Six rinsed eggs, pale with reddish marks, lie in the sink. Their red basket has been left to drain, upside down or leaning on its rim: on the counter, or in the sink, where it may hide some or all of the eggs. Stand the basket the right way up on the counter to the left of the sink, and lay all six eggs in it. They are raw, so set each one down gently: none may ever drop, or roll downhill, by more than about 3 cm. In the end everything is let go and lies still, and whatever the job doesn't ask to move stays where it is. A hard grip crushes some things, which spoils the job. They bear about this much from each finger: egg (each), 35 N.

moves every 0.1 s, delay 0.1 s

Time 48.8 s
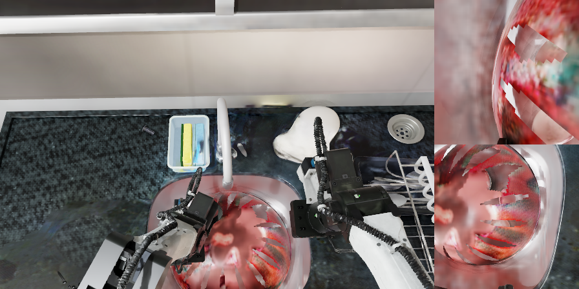C561 R543695315480596520598519509000 L477743309480597511598519506003

R506534506497504485500 L476485494503495500500
R505537506496504485500 L473483493503494500500
R505542505495503486500 L473482490503492500500
R506542505496503487500 L474482487503490499500
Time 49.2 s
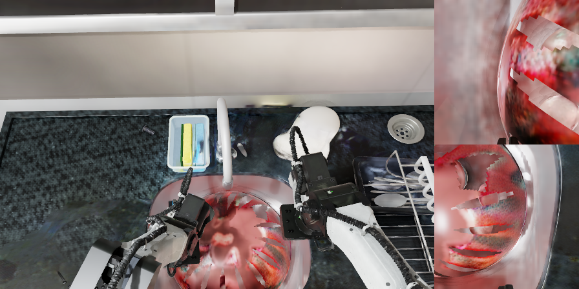C561 R544708317493599514600506507000 L475741308485598512599514509003

R505540505497503488500 L475483485503489499500
R504541505498503489500 L478483485503488498500
R503539504499503491500 L480485486503487498500
R503533503500502492500 L482487487503488499500
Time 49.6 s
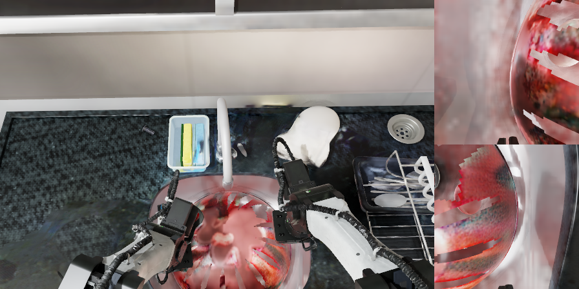C561 R544722318503600509600496506000 L473737304489598514598509515003

R503527503500502494500 L482491491502490501500
R502522504501502495500 L482494493501492502500
R502519503500502495500 L482495495501493503500
R502518500500501496500 L482495495500494504500
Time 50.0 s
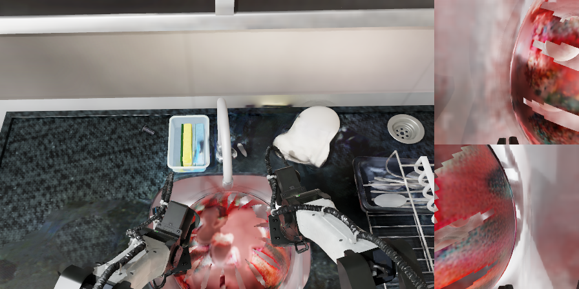C561 R544731319507599509600492504000 L473736303492599515598505520003

R502516499499501496500 L482495495500494504500
R502513498499501496500 L482495495500495504500
R502510498499501497500 L484496496500495504500
R502509498499501497500 L488497496500497504500
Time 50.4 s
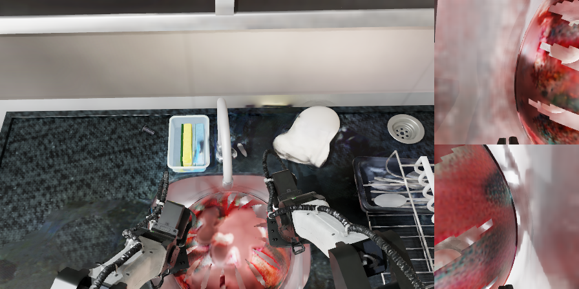C561 R544735319509599509599491504000 L471735303492599515597504523003

R502510497499501497500 L492499496500499504500
R503512496498501497500 L494500496499500503500
R503511495498500496500 L496500497
R503508495498500497500 L498500498
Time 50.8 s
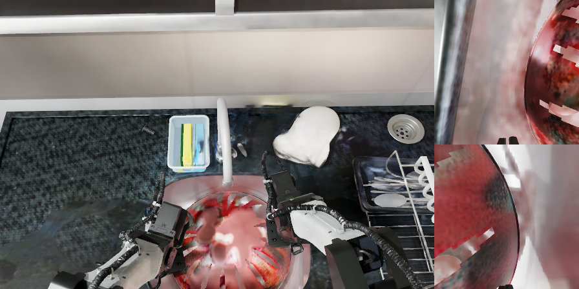C561 R544738320509599509600491504000 L469734302489598516597507525003

R502505495499500497500 L499500498
R502503495499500497500
R503503495498500497500
R503502495498501497500
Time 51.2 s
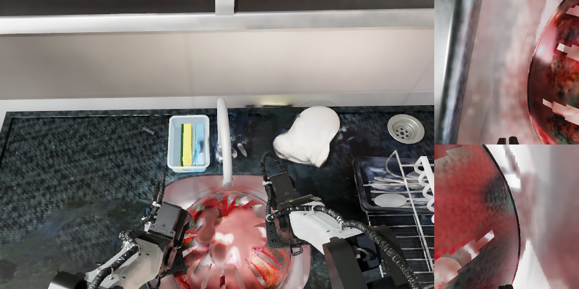C561 R544739320509599509599491504000 L469734302488598515597508525003

R503502496498501497500
R502502496498501497500
R502501497
R501500498
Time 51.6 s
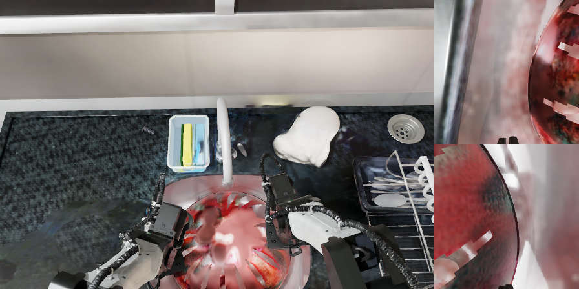C561 R544739319511599509599489503000 L469734302488598515597508525003

R501499499
hold
hold
hold
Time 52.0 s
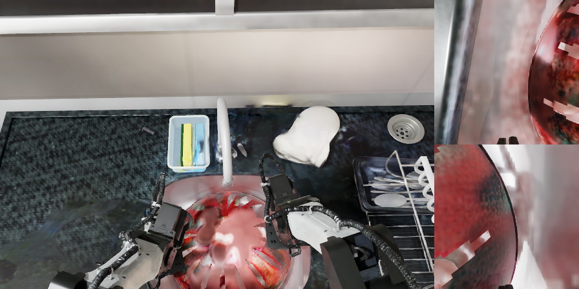C561 R545739319512599509599488503000 L469734302488598515597508525003

hold
hold
R499498502
R499499502
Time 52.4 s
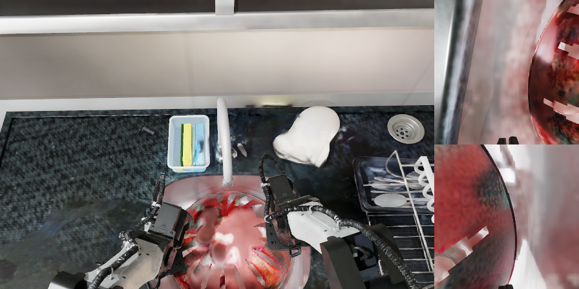C561 R545739318512599508599488503000 L469734302488598515597508525003

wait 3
R495500500
R491501500
R488501500500499502500
R488502499500499503500
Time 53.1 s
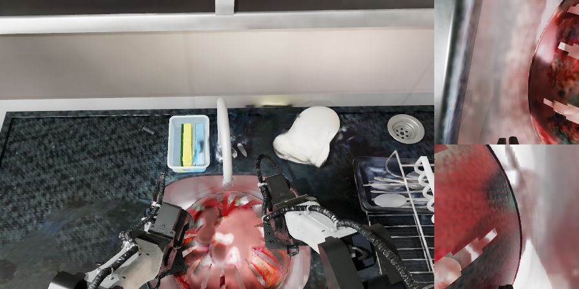C561 R543739319512599508599487504000 L469734302488598515597508525003

R488502499499499505500
R484503498499499507500
R481503498499498508500
R479504498499498509500
R476505497499498510500
R473505496498497511500
R471506496498497513500
R468506495498496514500
R465507494498496515500
R463508493497496516500
R464509491496496516500
R464511489496496515500
R464513490496495516500
R464514490496495516500
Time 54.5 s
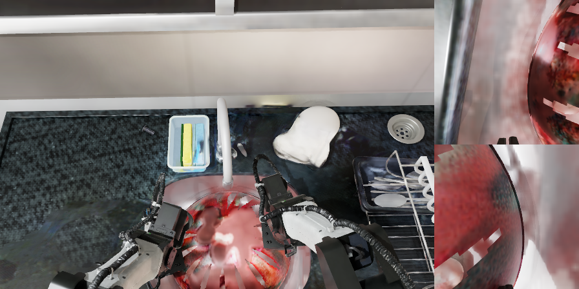C561 R543739319513599508599487503000 L469734302488598515597508525003

R464516490496495516500
R464517490496495516500
R464517491496495516500
R464518491497495517500
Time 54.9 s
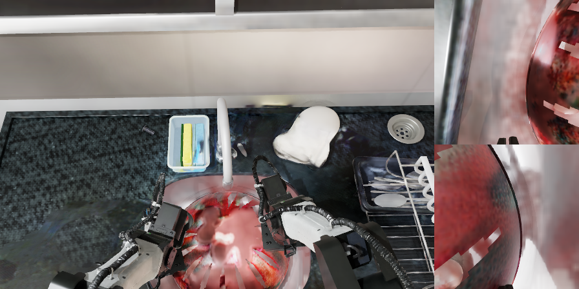C561 R543741319513599508599486504000 L469734302488598515597508525003

R463518491497495518500
R462518491497495518500
R461518491497495519500
R461519491498495519500
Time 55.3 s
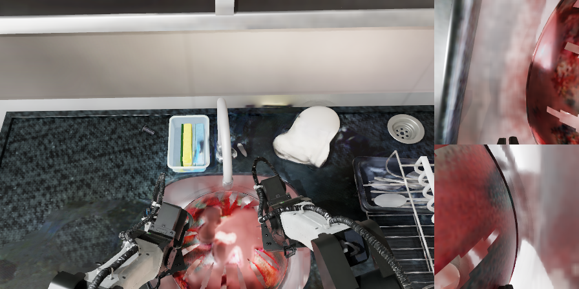C561 R543742318514599507599485504000 L469734302488598515597508525003

R460519491498495519500
R460519492498495520500
R459519492498495520500
R458519492498495521500
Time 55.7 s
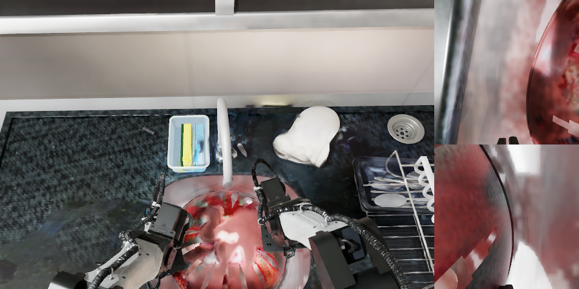C561 R543744318515599507599485504000 L469734302488598515597508525003

R458516492498495521500
R458515492498495520500
R458514492498495520500
R458514492498495520500
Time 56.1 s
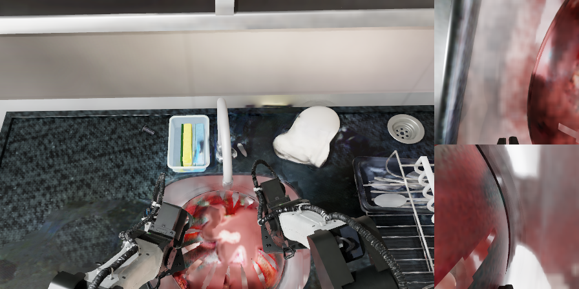C561 R543745318515599507599485504000 L469734302488598515597508525003

R458513492498495521500
R458512492498495521500
R458512492498494520500
R458511492498495520500
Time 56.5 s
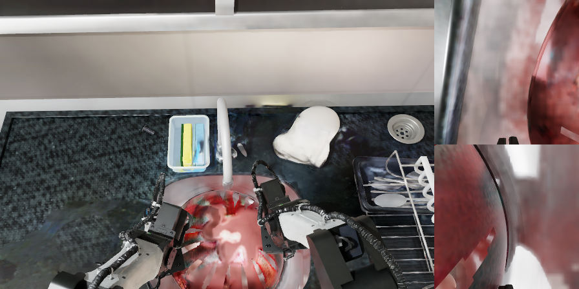C561 R543746318514599506599485504000 L469734302488598515597508525003

R458511492498494520500
R458511492498494520500
R459511492498494520500
R459511492498494520500 L500502503499504500500
R459512493499494520500 L501505505499509500500
R459512493499494520500 L501509506498512501500
R460512493499494519500 L501514504497513501500
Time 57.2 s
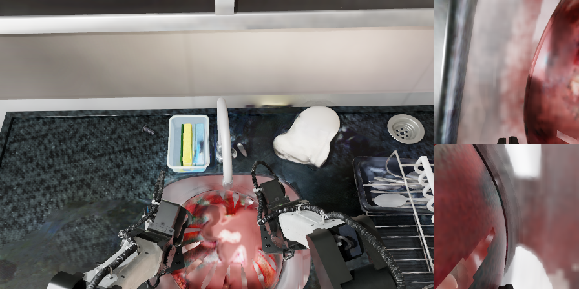C561 R543746318514599506599486503000 L469734303489598516598507521003

R460512493498494519500 L501515502497510501500
R460512493498494519500 L500516501497507501500
R460512493498494519500 L500516503499506500500
R460511493498494519500 L501515504499504500500
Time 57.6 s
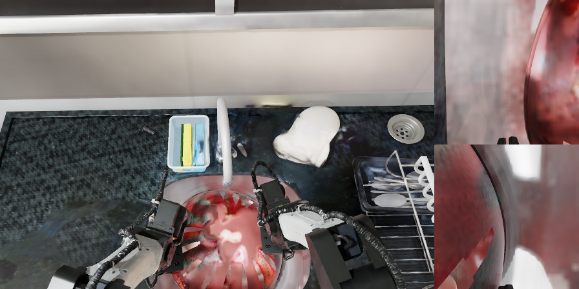C561 R543747318514599506599486503000 L469736303490598514599509511003

R461511493499494519500 L501516503499504500500
R461511493499495519500 L501516503499504500500
R461510493499495519500 L501515503500503500500
R461510493498494519500 L501513503
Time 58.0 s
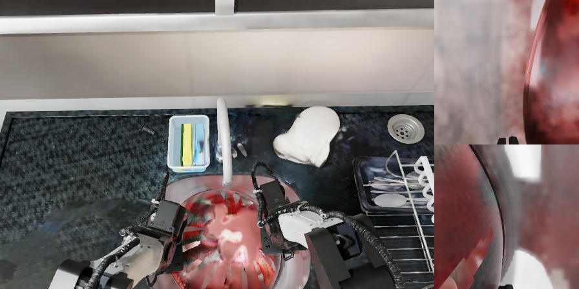C561 R543748318513599506599487503000 L468738304490599513599509507003

R461509493498494518500 L501511502
R462509493499494518500 L500510500
R462509493499494518500 L500510499
R462509493499494518500 L500510499
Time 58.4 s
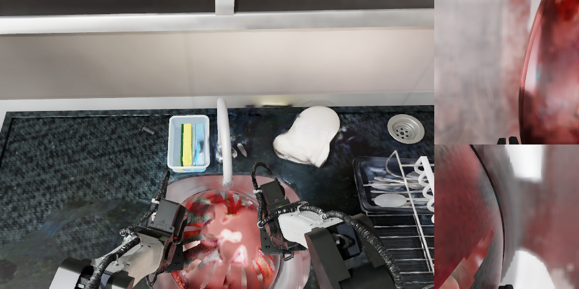C561 R542748318512599506599488503000 L469738305490598515599509507003

R463509494499494518500 L500509498
R463509494499494517500 L500506498
R463509494499494517500 L500503498
R464509494499494517500 L500502498
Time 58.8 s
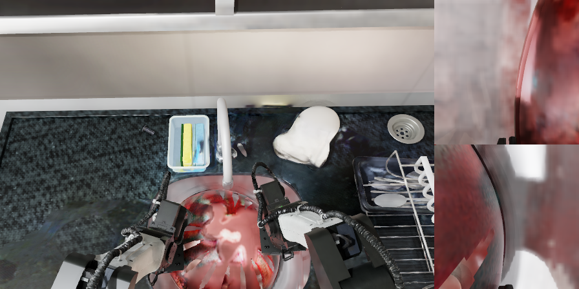C561 R542748318511599506599488503000 L469740305490598514599509506003

R464509494499494517500 L499502497
R465509494499495516500 L499502496
R465508494499495516500 L499502496
R466508494499495516500 L499502496
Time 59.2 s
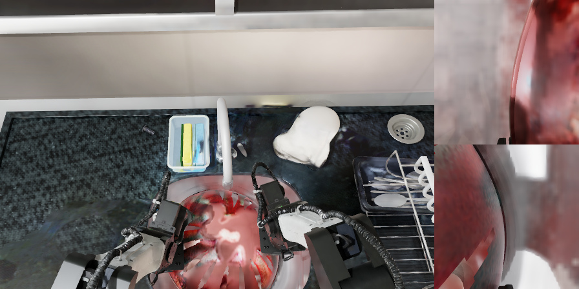C561 R541748318510599506599489504000 L469740305490598515599509506003

R466508494499495516500 L499501497
R466508494499495516500 L499501498
R467508494499495515500
R467508494499495515500
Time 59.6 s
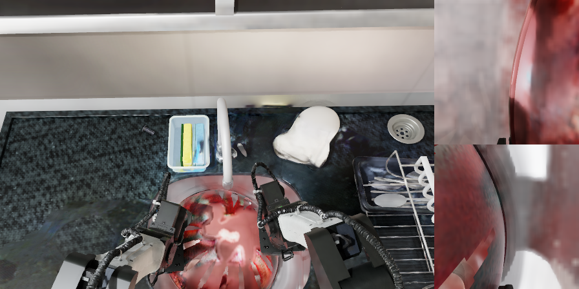C561 R541748318510599506599490504000 L469741305490599514599509506003

R467508494499495515500 L500503496497500500500
R467508494499495515500 L501505494495500500500
R467508494499495515500 L504503496497500497500
R468508494499495515500 L508499501499501495500
R468508494499495515500 L510497504501501493500
R468508494499495515500 L513496506502501491500
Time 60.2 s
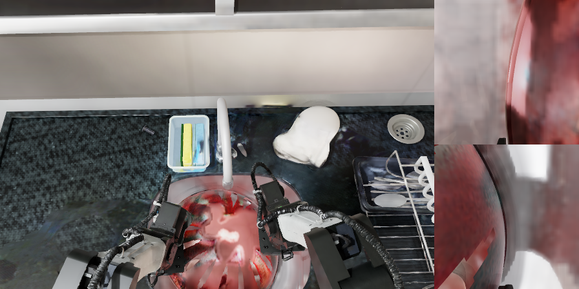C561 R541748318510599506599490504000 L469742304491599512599509505003

R468508494499495515500 L515496507503501489500
R468508494499495515500 L518495509505501488500
R468508494499495515500 L516496509505501489500
R468508494499495515500 L517495510506501489500
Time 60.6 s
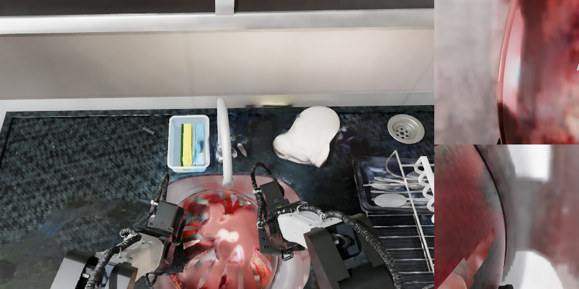C561 R541748318509599506599490504000 L470742304495599511600505505003

R469508494499495515500 L518495511506501488500
R469508494499495514500 L519495512506502488500
R469508494499495514500 L521495513507502487500
R469508494499495514500 L524495515508503486500
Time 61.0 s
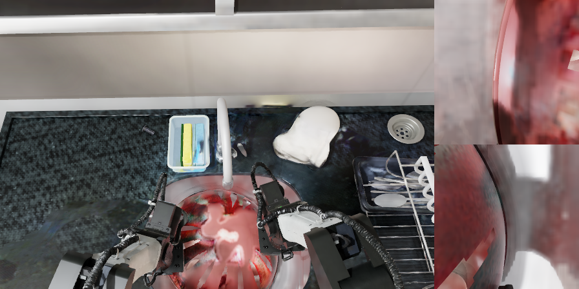C561 R541748318509599506599491504000 L470742304498599512600501505003

R469508494499495514500 L524494515508503486500
R469508494499495514500 L523495515508503487500
R469508494499495514500 L522495515508503488500
R469508494499495514500 L522495515508503488500
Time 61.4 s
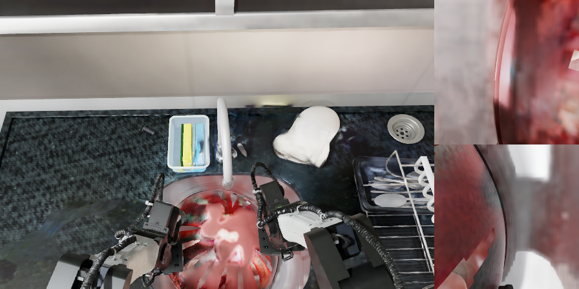C561 R541748318509599506599491504000 L471741304501599513600499506003

R469508494499495514500 L522495515508503488500
R469508494499495514500 L522495515507503488500
R469508494499495514500 L522496515507503488500
R469508494499495514500 L522496515507503488500
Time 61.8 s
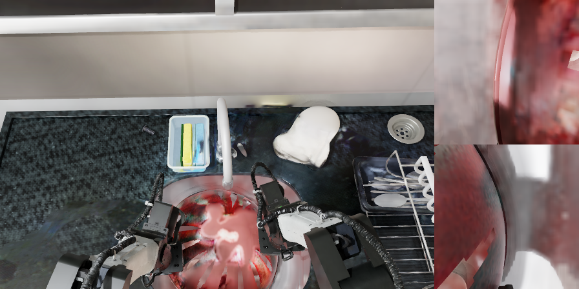C561 R541748318509599506599490504000 L471741304501599513600498506003

R469508494499495514500 L522496515507503488500
R469508494499495514500 L524495515507503488500
R469508494499495514500 L526494516506503488500
R469508494499495514500 L527493516506503488500
R469508494499495514500 L529492517505503488500
R476506495500496511500 L529492517505503488500
R483504497500497508500 L529492517505503488500
R489502498501498505500 L529492517505503488500
R496501499501498502500 L529492517505503488500
R502499501502499499500 L529493517505503488500
R508497502502500497500 L529492517505503488500
R508487503503500497500 L529492517505503488500
R509477503503500497500 L529492517505503488500
R509464503503500499500 L532491519506504487500
R507451504504500502500 L534489521507504485500
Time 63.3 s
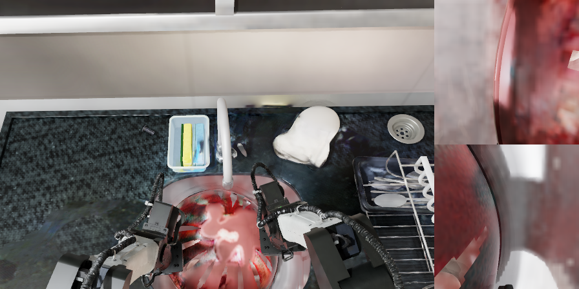C561 R542748317512599505599488504000 L471741304501599513600498506003

R505441506506499506500 L537488522508505484500
R506438505507499509500 L539487524508505483500
R505450502505499509500 L540486524508505483500
R503453498504498510500 L542485525509505482500
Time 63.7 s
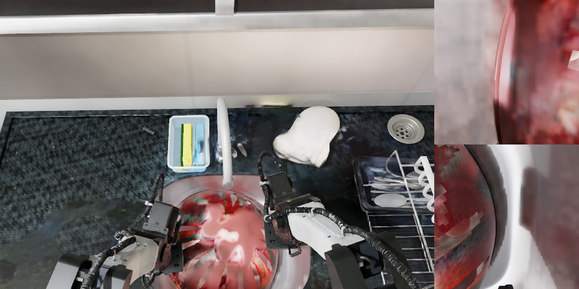C561 R543733319509599510600491503000 L471741304501599513600498506003

R501454495503497511500 L543484526510506481500
R501452495504497512500 L544484527510506480500
R501446497506497514500 L544482527510506480500
R500444497507496515500 L544481527511506479500
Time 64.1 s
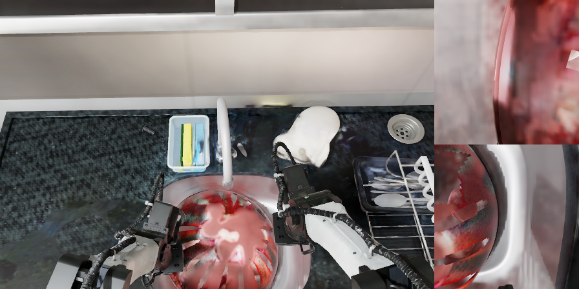C561 R545722318502599513600497503000 L471741304502599513600498506003

R499442497507496515500 L544480528511506479500
R497456498506496512500 L543480528511506479500
R496455498506496513500 L543479528512506478500
R496453496506496514500 L543478528512506478500
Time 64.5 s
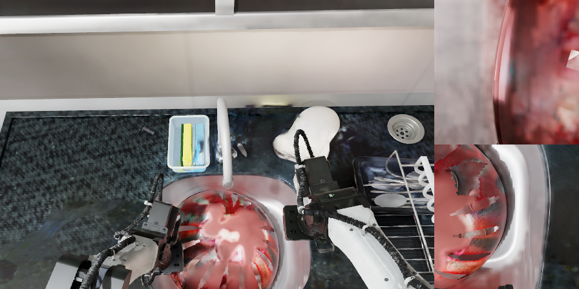C561 R546709317492598517600507503000 L471741304503599513600496506003

R498445496508496516500 L542478528512506478500
R497451498509497514500 L541478527513506479500
R496453497509496514500 L541477527513506479500
R494459496508495513500 L540476527514506479500
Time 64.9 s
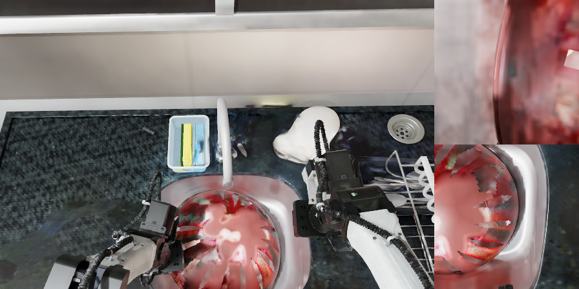C561 R547699317483597520599516504000 L472741304506599513600493506003

R495460496507496513500 L539476527514506479500
R496463498508496511500 L537476527514506481500
R495470499508497509500 L530477522512505483500
R495477499507497507500 L528476521512505483500
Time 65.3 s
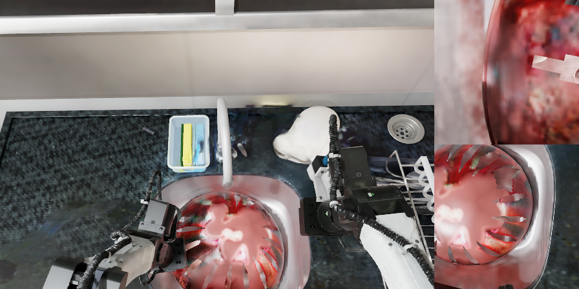C561 R547692316476595521597524505000 L475740306514598515599485505003

R496482500506497506500 L527475520513505482500
R497483501507497505500 L525474519512505483500
R497482502507497505500 L523474518512505483500
R497482503507498505500 L522473517512505484500
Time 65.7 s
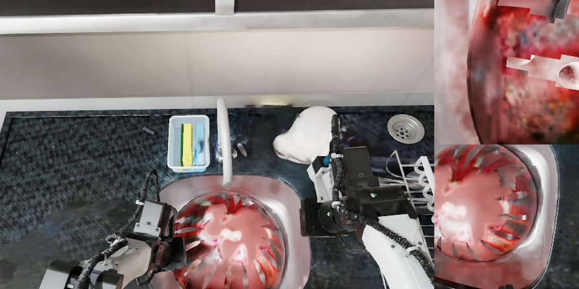C561 R546690315473594521596526506000 L478738307523596518597476504003

R498484502506498504500 L520473515512505484500
R498489502505499503500 L518473514511504484500
R498495502 L517473513511504484500
L516474512510504484500
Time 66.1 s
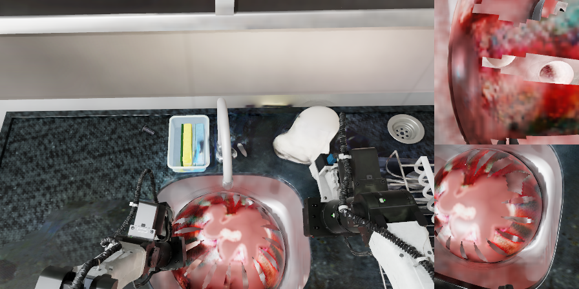C561 R546686315469592525595529509000 L480736307533592521594466501003

L514474510510504485500
R500501502 L512474509510503485500
R501501502 L510476509509503488500
R501501502 L508478510509502492500
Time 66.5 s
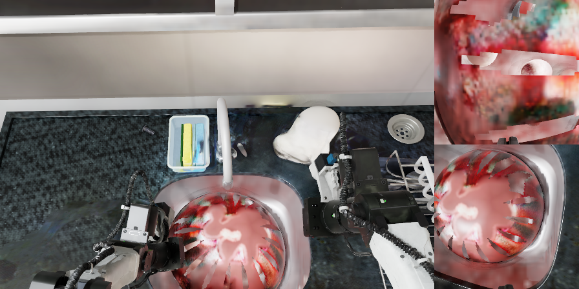C561 R545686314469592525595530509000 L482733307544587523590455499003

R501501502 L508480511508502494500
R500501501 L507482511508502496500
R500501501 L506483511508502496500
L505483511507502497500
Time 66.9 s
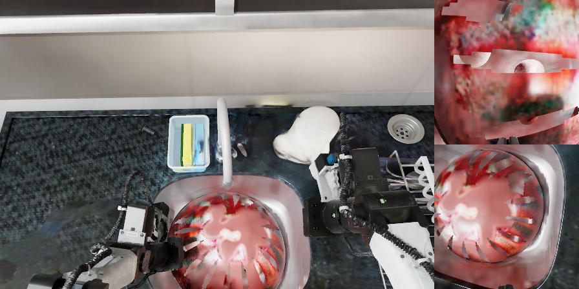C561 R545686315469592525595530509000 L483732307546585523588453498003

L504485509506501497500
L503490506504501498500
L502496504
L500499502
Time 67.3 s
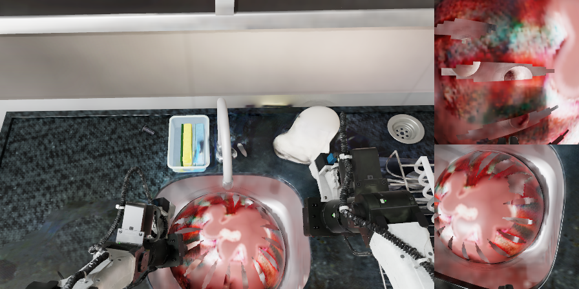C561 R545686315469591526595530509000 L484728309549583528587450494003

hold
hold
R501502499
R501502499
R501502499
R501502499
R500502499
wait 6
L498500499498495503500
L496501498495491505500
L493501495492485509500
L490501492490481513500
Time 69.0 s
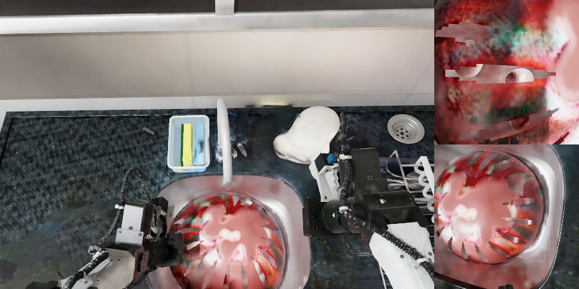C561 R545686315469591526595530509000 L483729309547583529587452497003

L489501488488479516500
L486503486487478519500
L482505484486479522500
L480507481486480525500
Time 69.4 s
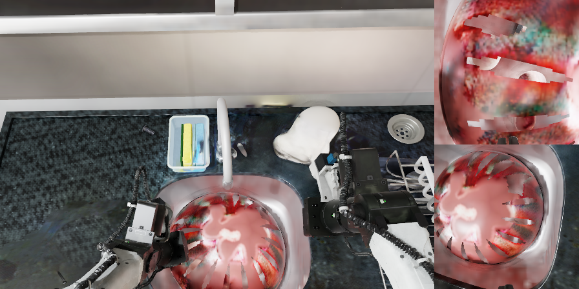C561 R546686315469591526595530509000 L482728308532591528592463515003

L479508479486483527500
L477511476486485530500
L475516473486488532500
L472522470485489533500
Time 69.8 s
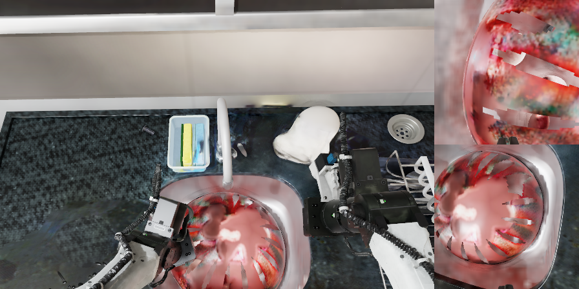C561 R546686315469591526595530509000 L481728307510597524595483528003

L472526470486491532500
L473526473488492530500
L477525479491494524500
L480523483493495519500
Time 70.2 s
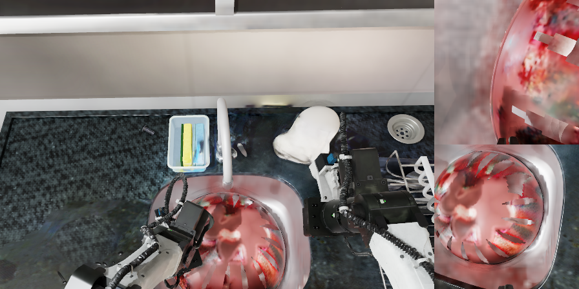C561 R546686315469591526595530509000 L477735302487598514594508533003

L483515486495496514500
L486514489496497511500
L489513490497498509500
L490513490497498509500
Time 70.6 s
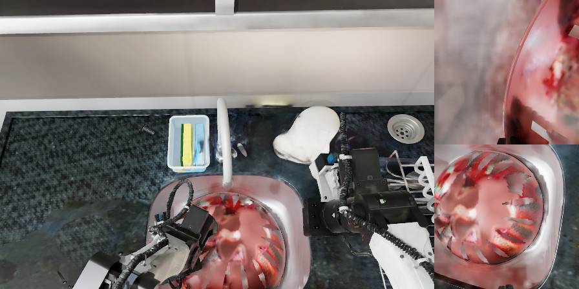C561 R546686315469591526595530509000 L475739301480597510592515535003

L491513492499498508500
L491513493499498507500
L491513493500499506500
L490513490499499506500
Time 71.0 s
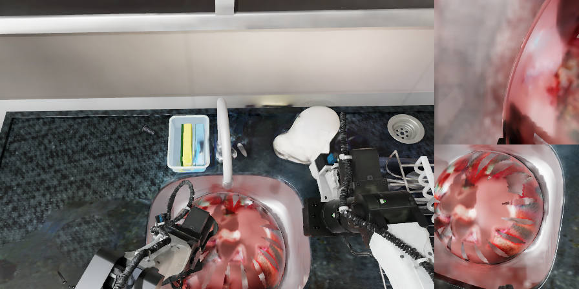C561 R546686315469591526595530509000 L475742301479597510592516535003

L489514489499499505500
L488515485498499505500
L487516484497499504500
L489515485497499504500
